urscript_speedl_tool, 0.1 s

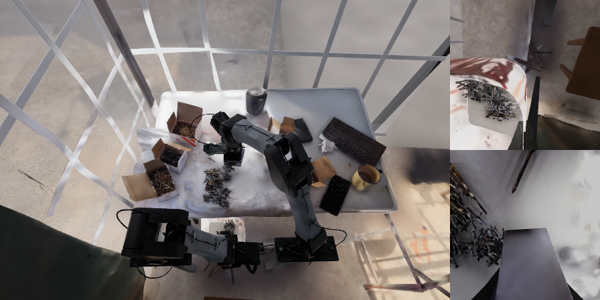R 26 876 461, 3 100 6, 8 -6 100, 44. L 17 942 116, 11 98 18, 13 17 -98, 2. Camera 906, -1 87 50, 100 1 0

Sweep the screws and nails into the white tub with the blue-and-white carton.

speedl(in_tool([0.000, -0.086, -0.006, -0.10, 0.02, 0.01]), a=5) # right
rq_move(138) # right
speedl(in_tool([-0.003, 0.004, 0.002, 0.00, 0.00, 0.00]), a=5) # left
rq_move(255) # left
